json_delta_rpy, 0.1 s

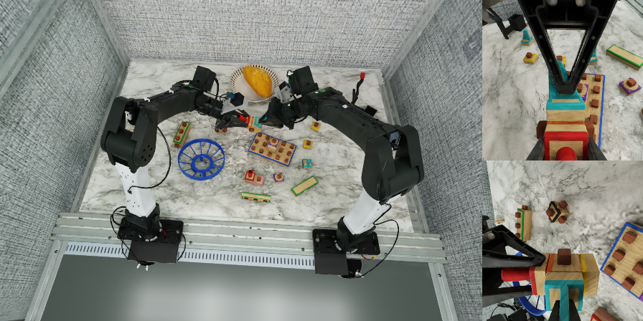R 344 -33 159, 18 67 -72, 0 -73 -68, 5. L 352 27 144, -4 -89 -45, -99 11 -12, 31. Camera -173 11 865, 46 3 -89, 6 -100 0

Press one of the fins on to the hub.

{"right": {"position": {"x": 1.0, "y": -0.6, "z": 1.0}, "rotation": {"roll": 0.0, "pitch": -0.3, "yaw": -0.1}, "grip": 0.22}, "left": {"position": {"x": -0.3, "y": 0.5, "z": -1.0}, "rotation": {"roll": 0.2, "pitch": 0.2, "yaw": 0.1}, "grip": 0.00}}
